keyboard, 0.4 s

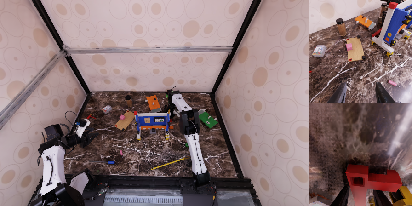R 80 870 579, -25 96 -9, 6 -7 -100, 38. L -360 686 361, 56 49 67, 77 0 -64, 47. Camera 885, -1 77 64, 100 1 0

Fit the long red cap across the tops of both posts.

R> a1 f1
